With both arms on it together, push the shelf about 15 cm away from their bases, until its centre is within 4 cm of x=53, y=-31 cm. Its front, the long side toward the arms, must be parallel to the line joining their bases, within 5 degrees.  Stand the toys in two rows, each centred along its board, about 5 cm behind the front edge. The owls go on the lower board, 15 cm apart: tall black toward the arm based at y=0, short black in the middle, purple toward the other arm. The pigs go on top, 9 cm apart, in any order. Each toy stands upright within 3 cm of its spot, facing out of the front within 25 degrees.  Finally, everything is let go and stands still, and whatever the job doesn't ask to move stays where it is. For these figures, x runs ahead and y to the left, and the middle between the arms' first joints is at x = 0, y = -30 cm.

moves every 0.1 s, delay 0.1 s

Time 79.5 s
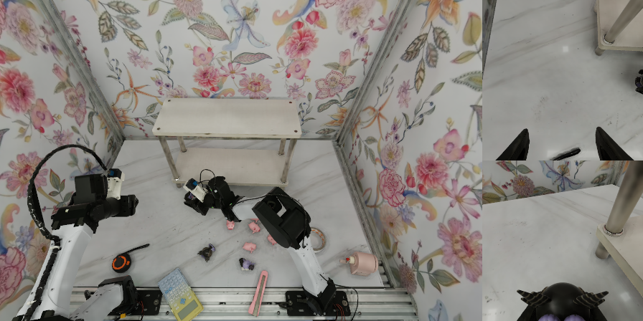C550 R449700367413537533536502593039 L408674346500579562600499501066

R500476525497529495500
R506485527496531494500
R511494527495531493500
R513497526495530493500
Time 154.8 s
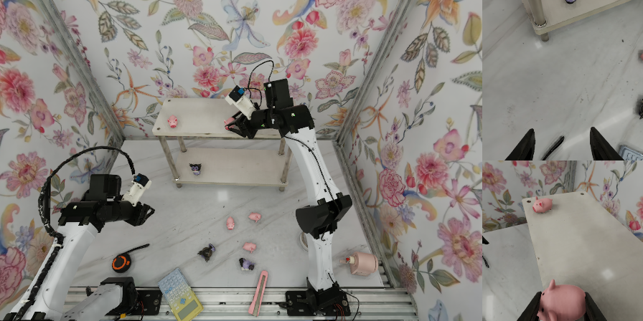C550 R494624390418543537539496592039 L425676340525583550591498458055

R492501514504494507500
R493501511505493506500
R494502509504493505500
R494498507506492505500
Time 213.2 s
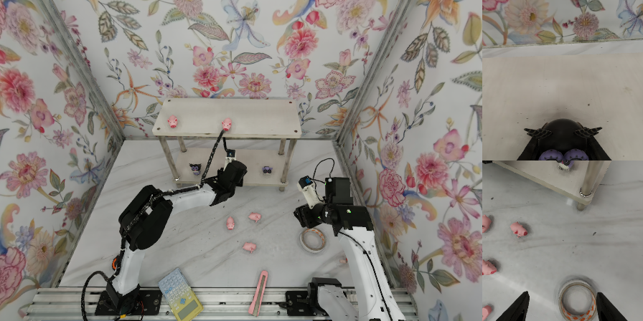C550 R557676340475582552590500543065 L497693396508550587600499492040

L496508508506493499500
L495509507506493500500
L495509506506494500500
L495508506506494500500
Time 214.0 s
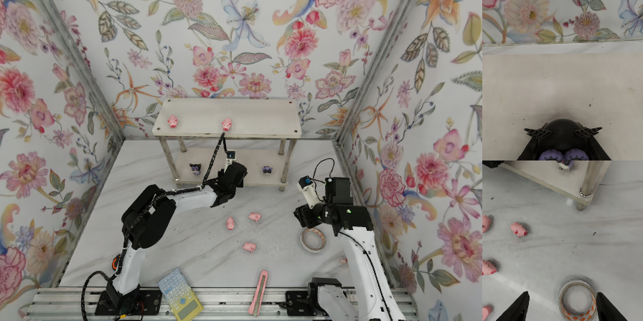C550 R557676340475582552590500543065 L497695396507549587600498493040

L495503506506494500500
L495503506505494500500
L496503504504495500500
L497500503503496500500
L498497502503497499500
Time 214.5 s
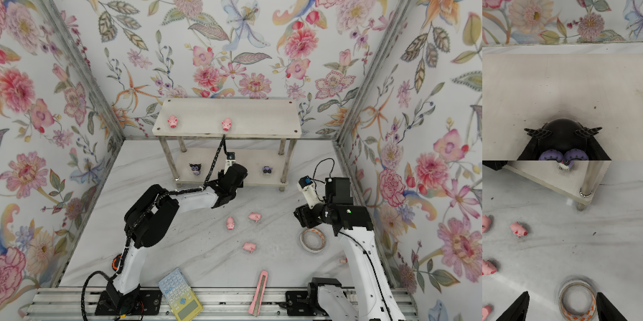C550 R557676340475582552590500543065 L496697397504546589600499496040

L499497502
hold
hold
L500502499
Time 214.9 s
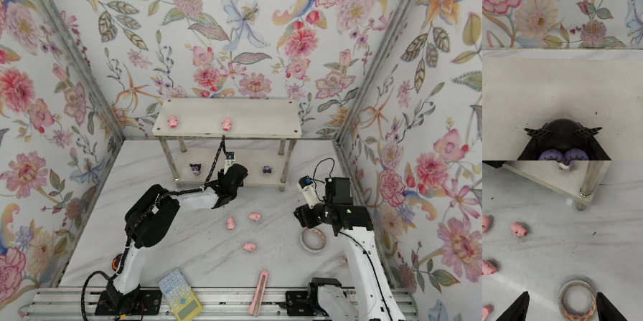C550 R557676340475582552590500543065 L496696398502544590600498498040

L500502499
L500502499
L500502499
L500502499
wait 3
R490504505500504499510 L500501500499501500527
R480508509500507498510 L500501500499501500527
R470513514502512497506 L501497493499501500516
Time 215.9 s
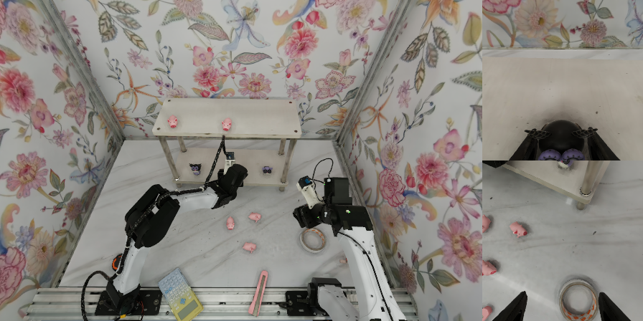C550 R554678339476583551590500543074 L496696398502544590600498498066

R469514520505518497500 L501492487
R481509521506519498500 L501490487
R482508522509522499500 L499477480
R480508522511524500500 L496462475502501498500
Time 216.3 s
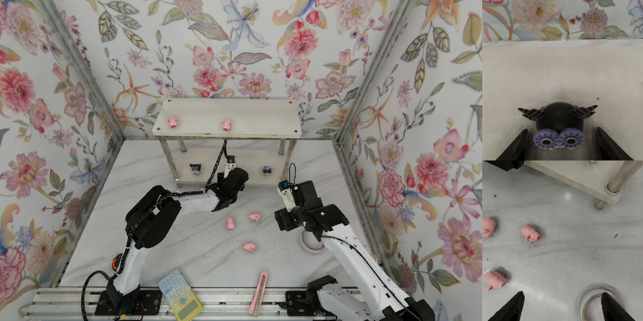C550 R544684341484584552594496535075 L496699394502547588600501497066

R482506518510519500500 L495461478
R484504516511518501500 L485459480500502499500
R488501517512518501500 L474464481496503501500
R484503514512517500500 L465470477492505503500
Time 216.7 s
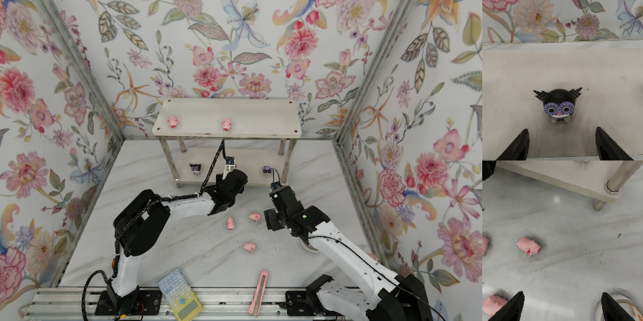C550 R536689343492581558597493523075 L494692386505549587600500494066

R483506511511515501500 L462472477490507503500
R486505511512516501500 L461476476489509503500
R487504510512515501500 L461482474488511504500
R492500510511513501500 L475489480491509504500
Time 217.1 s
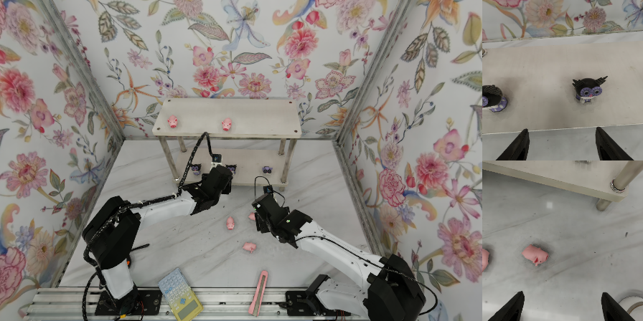C550 R530693343499578562598490514075 L481685380508557582599502489066

R493500509510512502500 L475490480491509503500
R493501508511512502500 L473490479491510503500
R489504506511511501500 L463489475490510503500
R493503505509509500500 L472485482493508501500
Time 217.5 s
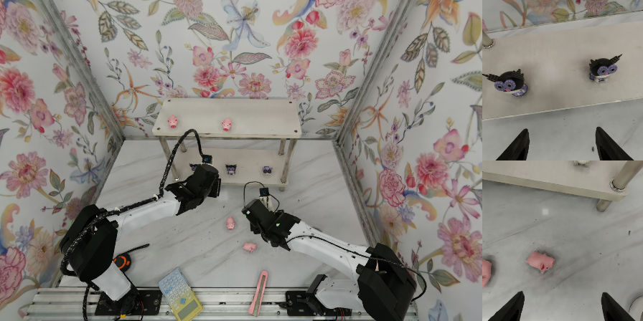C550 R526696343504575566599490506075 L471684374511565575598503483066

R494501506509509501500 L475485481494509501500
R495500506510510501500 L474489478493510501500
R492504504510509500500 L465491474491510502500
R495502504509508500500 L473489480494508501500
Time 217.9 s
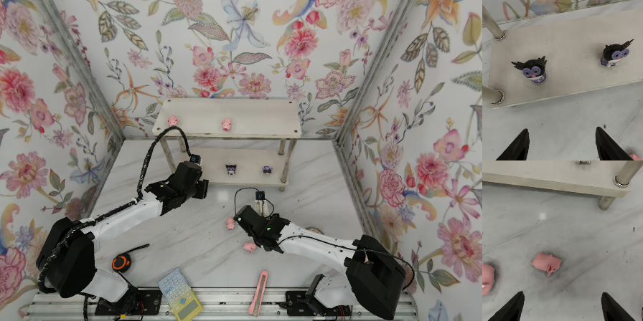C550 R523698343507572569599489501075 L461681370514570570597503478066

R496501504509508500500 L476489478495509501500
R496501504510509501500 L475493474493510501500
R493504503511509500500 L468494469492511502500
R496502504509507500500 L475492477495508501500
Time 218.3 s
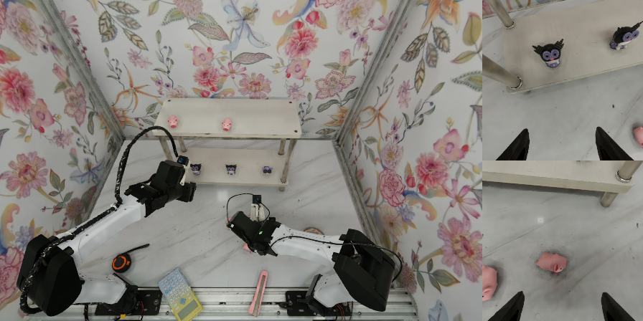C550 R520701342510569572599490496075 L451678364517574565596502473066

R497500504510507500500 L478493474495509501500
R497500504511507501500 L478496471494510501500
R495503502511508500500 L470497467493511501500
R497502502509507500500 L478495474495509500500
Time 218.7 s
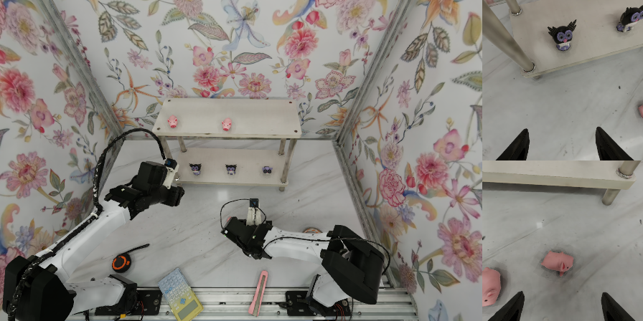C550 R518703341512566575599491492075 L442677358519578560595501469066

R498501503509507500500 L481495472496510500500
R498498504510506500500 L482498471495510500500
R496499503510506500500 L479498469495509500500
R497498503510505500500 L481496472496508500500
